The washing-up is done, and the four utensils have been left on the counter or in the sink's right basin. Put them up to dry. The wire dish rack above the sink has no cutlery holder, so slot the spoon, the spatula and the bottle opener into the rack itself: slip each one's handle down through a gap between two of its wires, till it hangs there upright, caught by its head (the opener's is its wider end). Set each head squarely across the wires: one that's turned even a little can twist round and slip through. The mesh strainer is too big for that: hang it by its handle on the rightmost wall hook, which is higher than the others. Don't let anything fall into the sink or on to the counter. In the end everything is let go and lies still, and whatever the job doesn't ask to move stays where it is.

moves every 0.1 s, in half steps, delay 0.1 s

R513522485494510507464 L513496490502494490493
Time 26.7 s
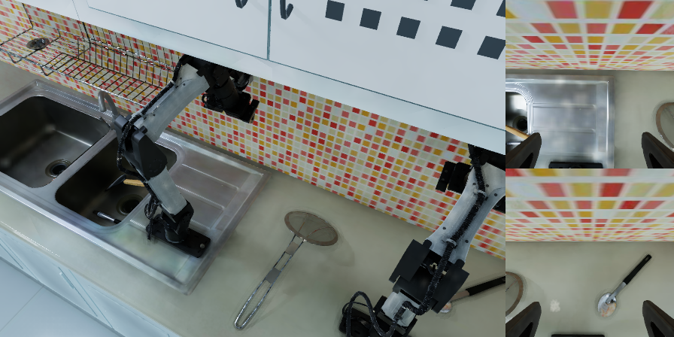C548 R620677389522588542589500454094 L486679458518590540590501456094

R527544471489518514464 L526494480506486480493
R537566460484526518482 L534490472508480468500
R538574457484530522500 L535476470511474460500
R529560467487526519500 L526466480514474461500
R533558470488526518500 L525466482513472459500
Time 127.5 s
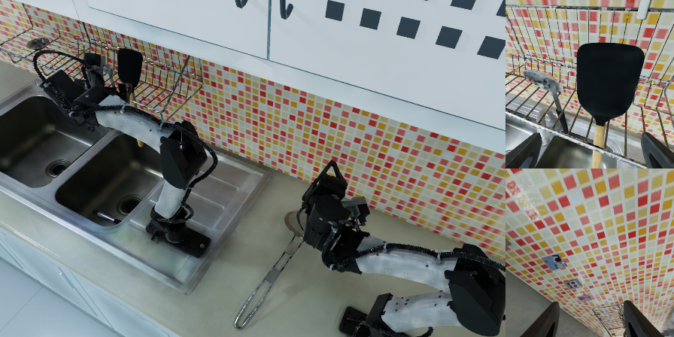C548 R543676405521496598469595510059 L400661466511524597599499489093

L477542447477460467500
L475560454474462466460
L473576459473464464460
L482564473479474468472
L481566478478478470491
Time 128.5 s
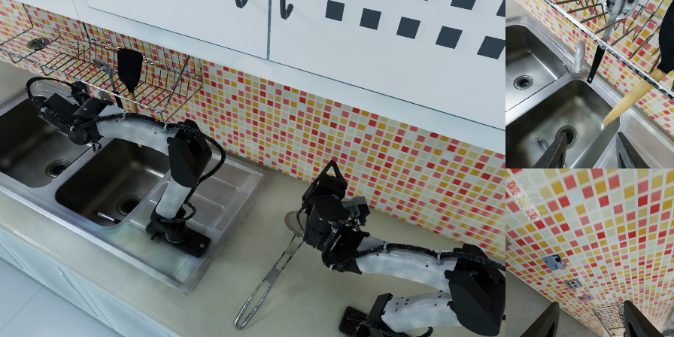C548 R543676405521496598469595510059 L390682453486552584593479529046

L476590484475480474500
L474588485474480476500
L475586489477480477500
L472588491476480480500
L471588493477480482500
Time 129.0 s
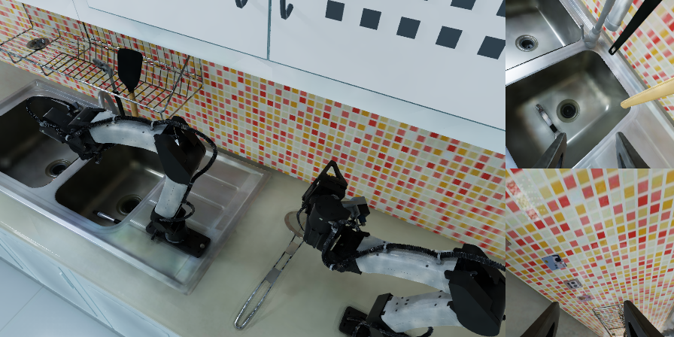C548 R543676405521496598469595510059 L386699449485569571585473545046

L469584494478480484500
L469586494478480485500
L469586494478478485500
L471588493478478485500
L471588493478478485500
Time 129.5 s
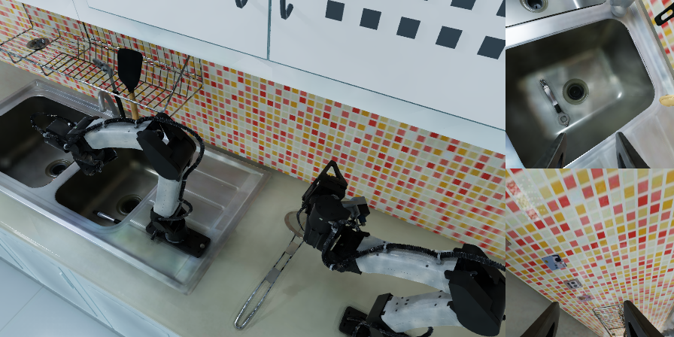C548 R543676405521496598469595510059 L383717446487582556577473558046

L471590493477478486500
L473590492477478486500
L473590494477478486500
L475592493477478488500
L478588494477478488500
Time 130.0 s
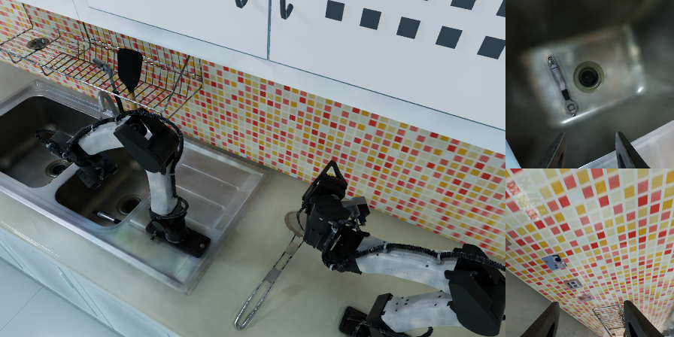C548 R543676405521496598469595510059 L380734443491592539567477570046

L480590494477476488500
L478592494475476489500
L483580496481478491500
L486582497479478492500
L486584497479476492500
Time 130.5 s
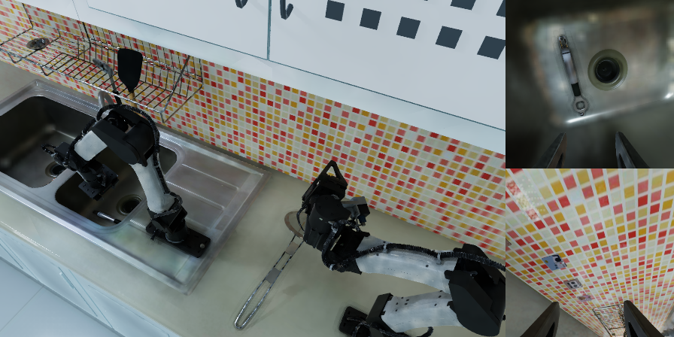C548 R543676405521496598469595510059 L377751442495597523557484580046

L489566500484480494500
L489564500484480494500
L486556502484482498500
L486552504486484497500
L487548506488486499500
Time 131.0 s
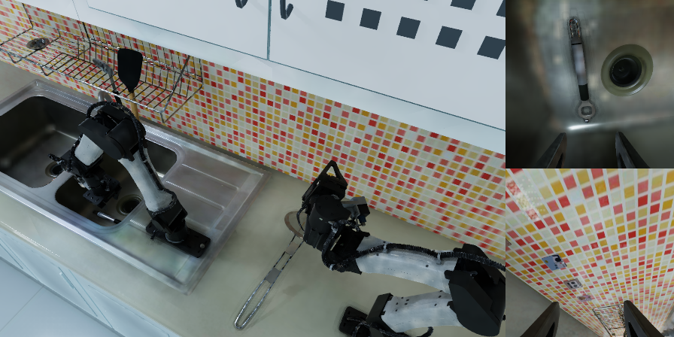C548 R543676405521496598469595510059 L377764441499599511549491586046

L482538508491486500500
L481534511492486501500
L482524510494488501500
L487522510495490502500
L487520510496490502500
